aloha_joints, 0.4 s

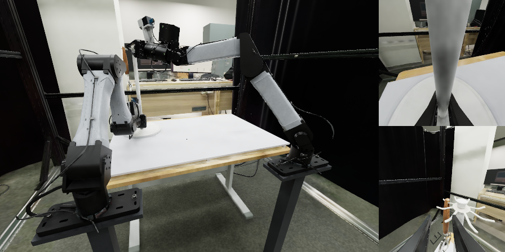R joints 48 130 122 18 4 -1, 458 191 411, 70 69 18, 70 -71 0, 39. L joints -10 130 52 68 8 1, 526 191 68, 94 -30 -17, -31 -95 0, 19. Camera -326 180 341, 89 -27 -36, -30 -96 0
[-0.179, 2.271, 0.912, 1.185, 0.133, 0.022, 0.20, 0.846, 2.263, 2.138, 0.309, 0.067, -0.018, 0.42]

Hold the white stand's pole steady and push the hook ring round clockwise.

[-0.179, 2.271, 0.912, 1.185, 0.133, 0.022, 0.00, 0.876, 2.261, 2.136, 0.309, 0.076, -0.019, 0.43]
